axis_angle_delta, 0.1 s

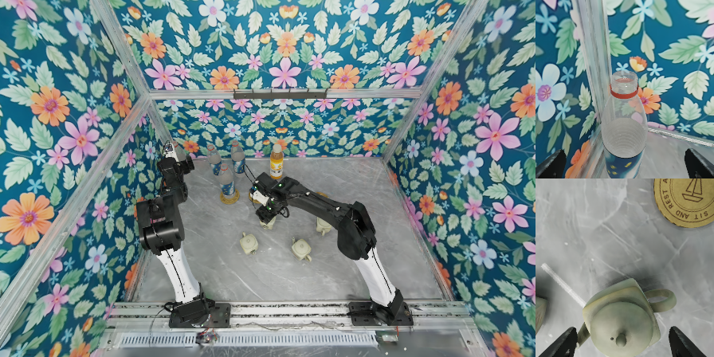R 347 73 90, 19 20 -96, 74 -68 0, 72. L 576 477 192, 94 29 -19, 29 -96 -1, 92. Camera -107 71 888, 63 0 -78, -1 -100 -1

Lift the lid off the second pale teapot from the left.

right position: -0.3 -0.2 -0.7; rotation: -0.80 0.59 0.04 1.4; gripper: 7.2
left position: 0.0 0.0 0.0; gripper: 9.2
